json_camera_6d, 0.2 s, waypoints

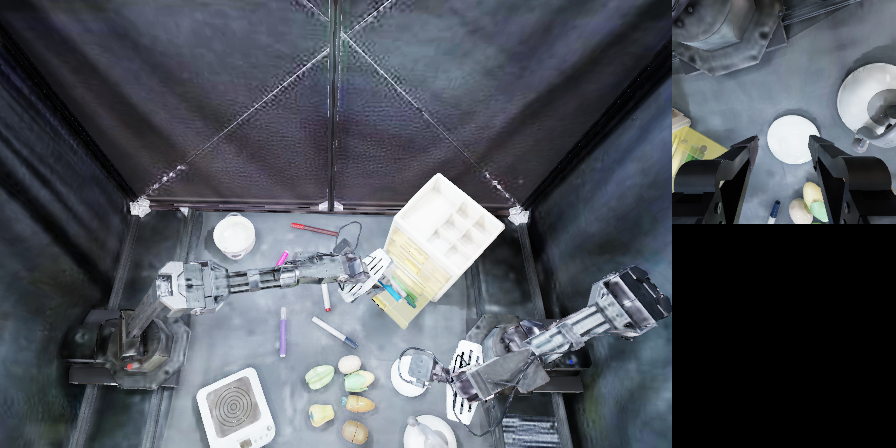R 266 342 888, 8 34 94, -28 91 -30, 41. L 127 160 1059, 51 27 81, -67 71 19, 14. Camera 1134, 3 -44 -90
{"right": {"position": [0.266, 0.342, 0.888], "rotation": [0.956, 0.241, -0.166, -0.283, 0.910, -0.304], "gripper": 0.041}, "left": {"position": [0.127, 0.160, 1.059], "rotation": [0.530, 0.645, -0.550, -0.675, 0.714, 0.186], "gripper": 0.014}}

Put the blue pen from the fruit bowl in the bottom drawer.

{"right": {"position": [0.266, 0.342, 0.888], "rotation": [0.956, 0.242, -0.166, -0.283, 0.910, -0.304], "gripper": 0.042}, "left": {"position": [0.153, 0.167, 1.086], "rotation": [0.577, 0.597, -0.557, -0.624, 0.763, 0.171], "gripper": 0.000}}
